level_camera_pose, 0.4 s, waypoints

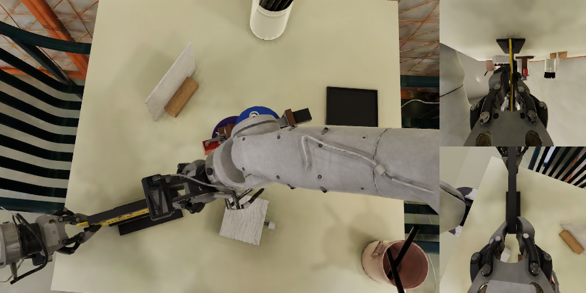R -96 756 77, -67 71 -21, -29 1 96, 17. L -262 832 28, 78 58 23, -28 0 96, 3. Camera 915, 0 97 23, 100 0 0
R476689269433571479471501596017 L434708257578558523472500596003

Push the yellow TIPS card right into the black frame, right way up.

R476689269433571479470501596000 L438708258578558523472500596000
